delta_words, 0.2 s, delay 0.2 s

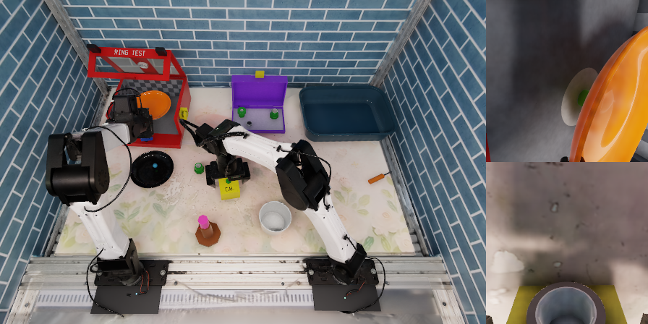R -41 801 397, 2 100 -9, 99 0 16, 90. L -344 762 635, -2 68 74, -3 -74 68, 4. Camera 833, 1 86 51, 100 -1 0

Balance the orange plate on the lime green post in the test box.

R up 2 tipaway 0 close 60 L down 1 near 1 open 22
